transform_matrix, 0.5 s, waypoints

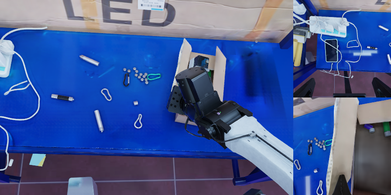R 314 -161 101, 59 12 -80, -14 -96 -25, 0. L 274 353 296, 44 0 -90, 0 -100 0, 95. Camera 0 -1 853, 37 -9 -92, -3 -100 8
right matrix: 0.794 -0.136 0.593 0.314 -0.256 -0.959 0.123 -0.161 0.552 -0.250 -0.796 0.101; gripper: 0.000
left matrix: 0.897 0.005 0.442 0.274 0.003 -1.000 0.004 0.353 0.442 -0.002 -0.897 0.296; gripper: 0.095

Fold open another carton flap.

right matrix: 0.773 -0.194 0.605 0.326 -0.126 -0.980 -0.153 -0.184 0.622 0.042 -0.782 0.098
